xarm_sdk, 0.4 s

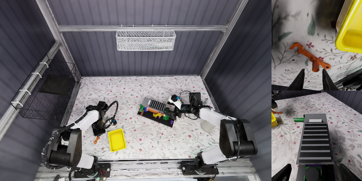R 332 -161 121, 35 80 -48, 91 -41 -2, 87. L 204 297 46, -7 19 -98, -91 -40 -1, 33. Camera -123 62 872, 63 -1 -78, -2 -100 0
right.set_servo_cartesian([331.8, -161.1, 121.4, -178.0, -61.5, 64.0])
right.set_gripper_position(780)
left.set_servo_cartesian([203.7, 296.9, 46.4, -179.2, 11.9, -66.0])
left.set_gripper_position(294)

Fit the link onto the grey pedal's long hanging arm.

right.set_servo_cartesian([331.8, -161.1, 121.4, -178.2, -61.5, 64.2])
right.set_gripper_position(783)
left.set_servo_cartesian([198.9, 300.5, 28.9, -179.6, 12.6, -65.9])
left.set_gripper_position(299)
